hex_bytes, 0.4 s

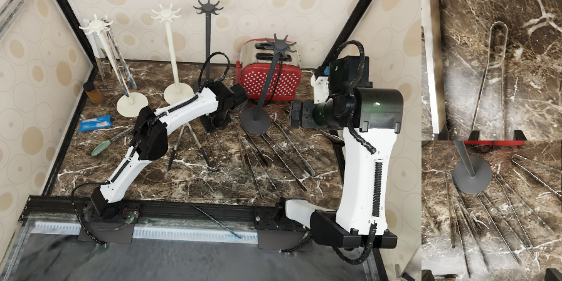R 278 523 358, 1 87 49, 100 0 -2, 91. L 24 788 483, -9 99 14, 88 2 47, 26. Camera 862, 2 88 48, 100 -2 0

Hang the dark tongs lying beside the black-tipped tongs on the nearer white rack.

80080080080080080000083B85A9297EB7FA7BCCDC
